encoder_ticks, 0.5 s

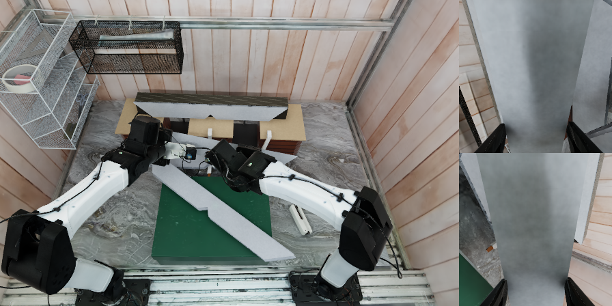R joints 51 95 77 -45 46 -37, 335 -89 200, 75 -21 -63, 60 -16 78, 59. L joints -21 84 61 -17 -5 85, 405 163 194, 75 -19 -63, -61 15 -78, 59. Camera -123 -11 898, 56 -2 -83, -2 -100 1
2631,3127,2929,1534,2568,1632,59,1811,3000,2742,1858,1991,3016,59

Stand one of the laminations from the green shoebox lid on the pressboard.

2492,3163,2733,2341,2496,1109,48,1796,3084,2628,2366,1826,3011,49
